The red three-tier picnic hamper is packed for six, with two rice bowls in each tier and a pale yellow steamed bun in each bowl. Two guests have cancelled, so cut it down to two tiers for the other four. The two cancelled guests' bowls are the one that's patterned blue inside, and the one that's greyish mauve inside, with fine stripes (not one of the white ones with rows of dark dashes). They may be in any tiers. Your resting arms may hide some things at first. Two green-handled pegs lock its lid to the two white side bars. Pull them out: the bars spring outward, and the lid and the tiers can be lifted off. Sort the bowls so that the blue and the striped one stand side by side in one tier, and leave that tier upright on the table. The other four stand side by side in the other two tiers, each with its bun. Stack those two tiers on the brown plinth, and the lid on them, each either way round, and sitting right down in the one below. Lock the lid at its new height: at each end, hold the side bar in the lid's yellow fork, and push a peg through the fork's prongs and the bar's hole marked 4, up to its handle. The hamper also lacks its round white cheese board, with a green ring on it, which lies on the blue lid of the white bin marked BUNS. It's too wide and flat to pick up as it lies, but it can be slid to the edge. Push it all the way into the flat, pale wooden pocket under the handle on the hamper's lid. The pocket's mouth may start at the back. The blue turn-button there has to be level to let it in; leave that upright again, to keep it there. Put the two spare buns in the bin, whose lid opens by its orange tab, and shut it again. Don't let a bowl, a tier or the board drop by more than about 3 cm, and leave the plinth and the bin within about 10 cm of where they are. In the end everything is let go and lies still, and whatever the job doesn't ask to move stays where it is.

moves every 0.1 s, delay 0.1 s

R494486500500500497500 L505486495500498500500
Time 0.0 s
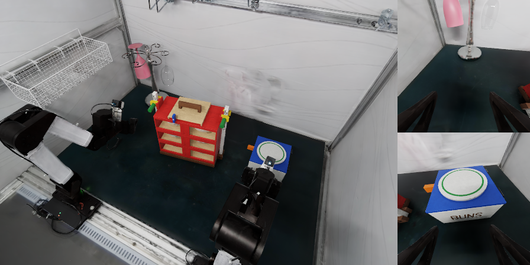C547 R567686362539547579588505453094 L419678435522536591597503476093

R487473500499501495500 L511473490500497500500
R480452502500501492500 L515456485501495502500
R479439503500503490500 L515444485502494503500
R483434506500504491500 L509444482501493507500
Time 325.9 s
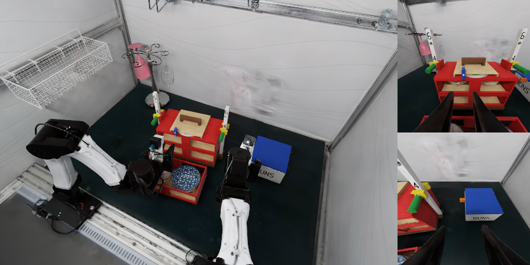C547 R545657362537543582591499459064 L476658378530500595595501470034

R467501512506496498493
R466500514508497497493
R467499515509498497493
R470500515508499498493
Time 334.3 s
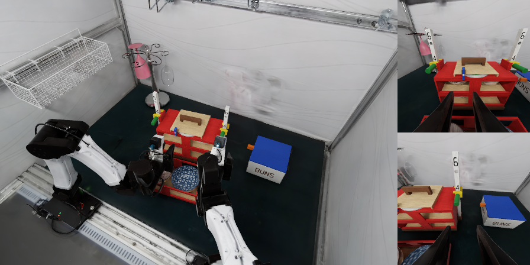C547 R524653364529528591595499470049 L476658378530500595595501470034

hold
hold
hold
hold
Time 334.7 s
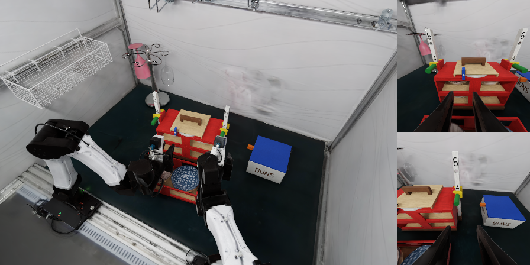C547 R524653364529528591595499470049 L476658378530500595595501470034

hold
hold
hold
hold
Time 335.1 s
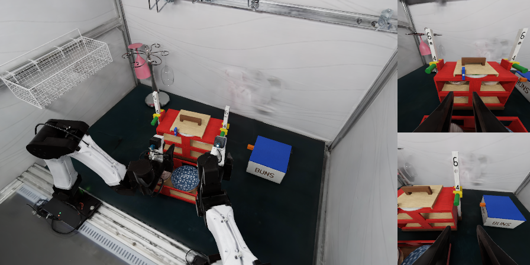C547 R524653364529528591595499470049 L476658378530500595595501470034

hold
hold
hold
hold
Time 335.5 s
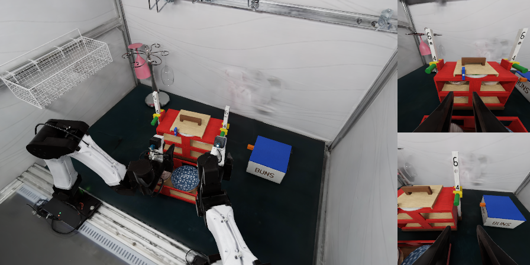C547 R524653364529528591595499470049 L476658378530500595595501470034

done
